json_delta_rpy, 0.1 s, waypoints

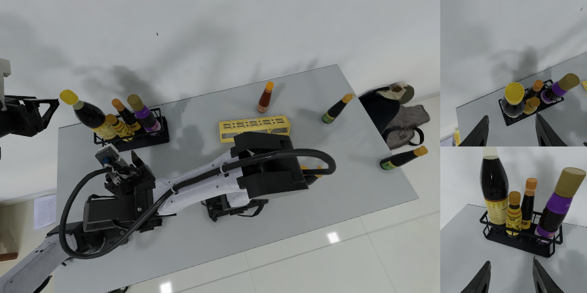R 168 44 188, 91 23 -35, 25 -97 2, 45. L 289 154 330, 73 -35 -58, -43 -90 1, 49. Camera -66 -165 715, 36 -9 -93, -26 -97 -1

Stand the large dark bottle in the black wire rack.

{"right": {"position": {"x": 0.5, "y": 0.4, "z": -0.2}, "rotation": {"roll": 0.0, "pitch": -0.2, "yaw": 0.3}}, "left": {"position": {"x": -7.1, "y": 1.0, "z": 15.3}, "rotation": {"roll": -0.2, "pitch": -1.0, "yaw": -0.8}, "grip": 0.54}}
